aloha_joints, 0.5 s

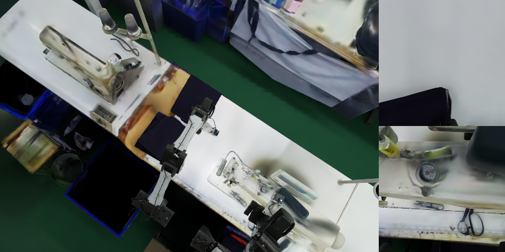R joints -12 77 97 -84 -7 -12, 276 -215 301, 44 3 -90, 4 -100 -2, 94. L joints 4 143 128 -76 0 89, 475 218 30, -3 1 -100, -100 -9 3, 9. Camera 172 77 1389, 21 13 -97, 55 -84 0
[0.074, 2.500, 2.233, -1.329, -0.008, 1.558, 0.10, -0.202, 1.351, 1.692, -1.468, -0.117, -0.208, 1.00]

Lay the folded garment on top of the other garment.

[0.075, 2.493, 2.219, -1.310, -0.005, 1.559, 0.00, -0.202, 1.351, 1.692, -1.468, -0.117, -0.208, 1.00]
